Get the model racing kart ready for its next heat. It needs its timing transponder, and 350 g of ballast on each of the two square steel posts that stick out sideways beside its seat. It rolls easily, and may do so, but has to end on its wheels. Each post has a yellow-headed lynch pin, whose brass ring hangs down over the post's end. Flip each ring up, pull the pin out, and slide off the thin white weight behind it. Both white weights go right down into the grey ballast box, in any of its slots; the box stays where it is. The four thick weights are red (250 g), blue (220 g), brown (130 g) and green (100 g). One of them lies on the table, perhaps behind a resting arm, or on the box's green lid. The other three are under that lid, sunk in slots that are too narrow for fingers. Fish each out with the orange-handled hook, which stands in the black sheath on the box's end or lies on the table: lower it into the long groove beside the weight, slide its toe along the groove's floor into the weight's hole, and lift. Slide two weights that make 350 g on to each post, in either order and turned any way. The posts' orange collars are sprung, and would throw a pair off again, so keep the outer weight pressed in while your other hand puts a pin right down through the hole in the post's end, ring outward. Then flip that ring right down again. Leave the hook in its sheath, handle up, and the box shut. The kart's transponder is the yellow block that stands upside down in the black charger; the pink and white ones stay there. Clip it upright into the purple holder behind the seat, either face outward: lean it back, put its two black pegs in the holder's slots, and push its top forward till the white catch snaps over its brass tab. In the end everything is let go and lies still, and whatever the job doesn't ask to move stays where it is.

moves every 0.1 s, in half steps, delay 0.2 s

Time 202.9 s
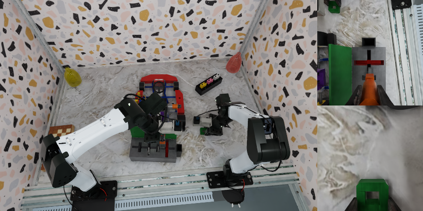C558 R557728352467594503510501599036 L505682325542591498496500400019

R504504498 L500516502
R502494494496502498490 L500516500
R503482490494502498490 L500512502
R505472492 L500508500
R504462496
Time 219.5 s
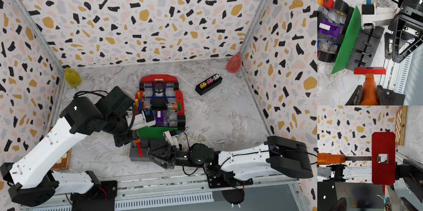C558 R487680305400498508498600500066 L481657318538592514532501405019

R503530508499506492500
R503532508499504490500
R503532508499504490500
R502528506499504492500
R502520506498504494500
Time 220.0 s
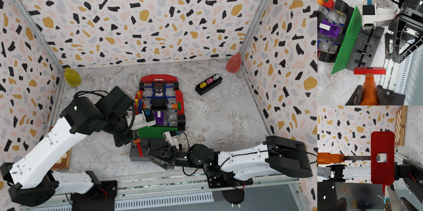C558 R487680305400498509498600500066 L481657318538592514532501405019

R500512506
hold
hold
hold
hold
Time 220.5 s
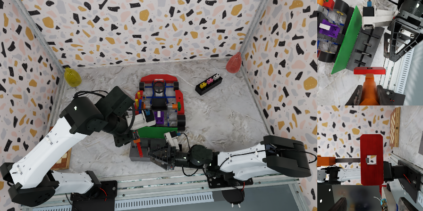C558 R487684306401501510501600500066 L481657318538592514532501405019

hold
R490494499500498504500
R482490499501494510500
R470492502501492510500
R462484501501492512500
R458470501501492514500
R456458499501494516500
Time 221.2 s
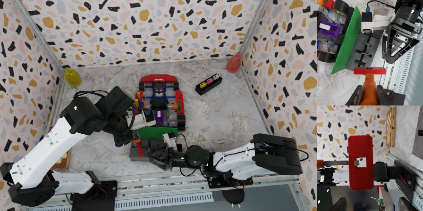C558 R485688306401504510504600499066 L481657318538592514532501405019

R464460499501494514500
R470468498501496512500
R480476497501496508500
R486480495500496506500
R490478497500496506500
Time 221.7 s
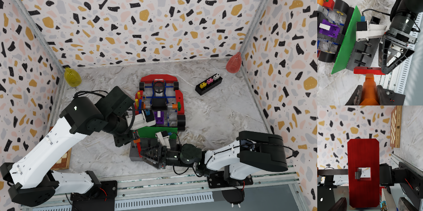C558 R479686307400500508500600500066 L481657318538592514532501405019

R492480495500496506500
R492480495500496506491
R492482495500496506491
R494484496500496506482
R496490496500498504482
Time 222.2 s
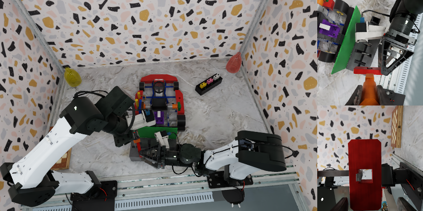C558 R478685307400499508499600500060 L481657318538592514532501405019

R498496498500498502482
R498498500500500500482
R500500500500500500482
R500500500500500500482
R500500500500500500491
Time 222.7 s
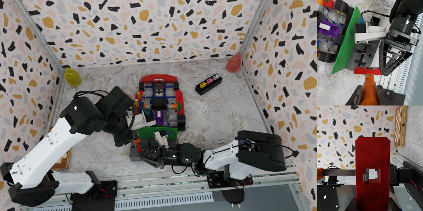C558 R477684306400497507497600499036 L481657318538592514532501405019

R500500500500500500491
R498496500500504500491 L500504500
R498494502500506498490 L502508502
R498488504500508500490 L500510500
R498482502502508502490 L500510500
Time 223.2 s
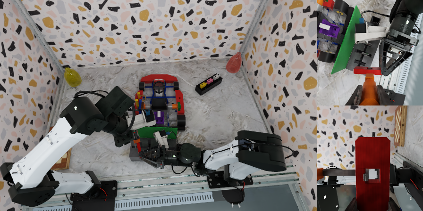C558 R477684306400498507498600499036 L481657318538592513532501405019

R502476504502508504490 L500504500
R502470504503506508490
R512468505503504508490 L494494498
R518468505503502510490 L488494495
R522470508503502510490 L484496493
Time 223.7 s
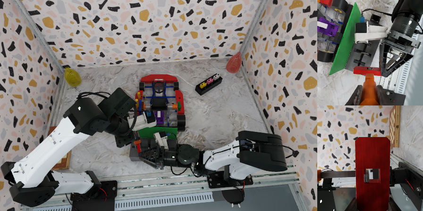C558 R477686306400502509502600498036 L481659318537592513532500405019

R522474506503502508490 L484500495
R525478508503502508490 L484504495
R527480508503504508490 L480508495
R529482510503504508490 L476508494498500506490
R525484510504504506490 L475508492497500508490
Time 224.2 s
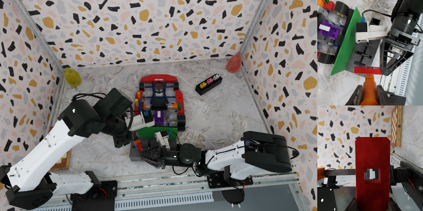C558 R478684306400501508501600498036 L481658318541590514532501405019

R519482509504504506490 L479508490497500508490
R516484505504502506490 L481508491497500508490
R514484503504502506490 L483508491495500508490
R512482503503502508490 L484508493495500508490
R512478503503502510490 L484510493495500508490
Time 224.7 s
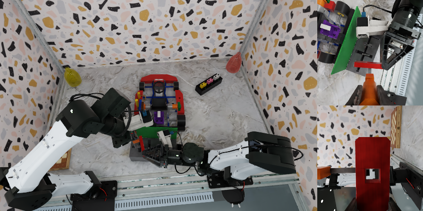C558 R481684308400501509501600498036 L480657318541590515532501405019

R508474503503502510490 L486508493498500506490
R506474502503502510490 L490506495
R502476502503500510490 L492504497
R502484502504500506490 L496502500
R500494500
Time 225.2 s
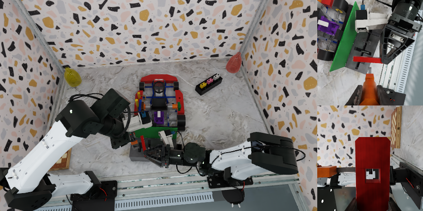C558 R482683308400500510500600499036 L478658317539591513531500405019

R500500498
hold
hold
hold
hold
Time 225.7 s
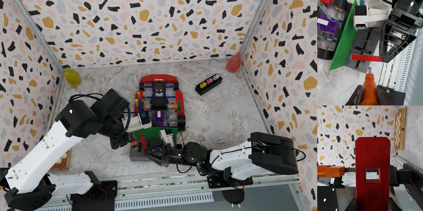C558 R482682308401497510497600500036 L478659316538591513531501405019

R502502504498498494490
R505502508497496490490
R512480527497498490490
R515460543497500492490
R511454543497500492490
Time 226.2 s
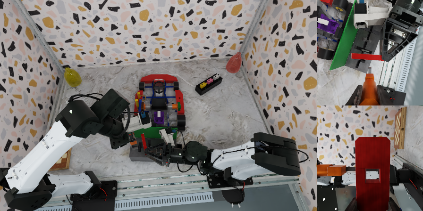C558 R483681309400498509498600500036 L478659317538592513531501405019

R511446541496498494490 L506502504500494500490
R515450539495496492490 L509502509500488498490
R519452543495498490490 L513502511500484498490
R512466529493498489490 L513500511502486498490
R516464527495496492490 L525504510502482496490
